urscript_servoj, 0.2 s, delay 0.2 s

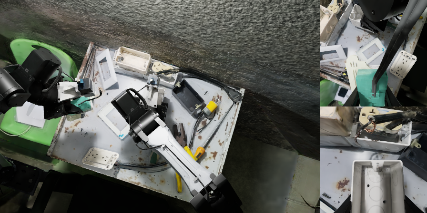R joints 60 139 119 -50 27 48, 342 34 56, 54 4 -84, 11 -99 2, 59. L joints -26 78 73 -63 22 32, 244 209 201, 15 -49 -86, -89 -44 10, 36. Camera 108 -72 1121, 21 7 -97, 32 -95 0
servoj([1.0398, 2.4241, 2.0832, -0.8790, 0.4641, 0.8309]) # right
rq_move(97) # right
servoj([-0.4526, 1.3683, 1.2823, -1.1015, 0.3896, 0.5526]) # left
rq_move(158) # left

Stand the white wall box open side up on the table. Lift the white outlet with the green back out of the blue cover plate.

servoj([1.0471, 2.4366, 2.0653, -0.8447, 0.4966, 0.8563]) # right
rq_move(205) # right
servoj([-0.4033, 1.2943, 1.2721, -1.0218, 0.5115, 0.3810]) # left
rq_move(255) # left
